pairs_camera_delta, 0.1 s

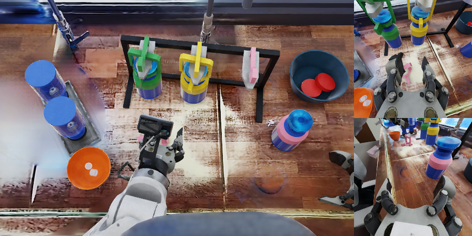R 357 139 816, -91 -27 31, 37 -85 37, 114. L -19 29 810, 22 -66 71, 97 22 -10, 44. Camera 893, 0 -38 -92

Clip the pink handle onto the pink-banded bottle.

R: position x=-11 y=-31 z=+8 rotation rx=+1.1 ry=-0.1 rz=+2.3 grip=+1 | L: position x=-14 y=+38 z=+12 rotation rx=-2.6 ry=-0.9 rz=-0.2 grip=+1
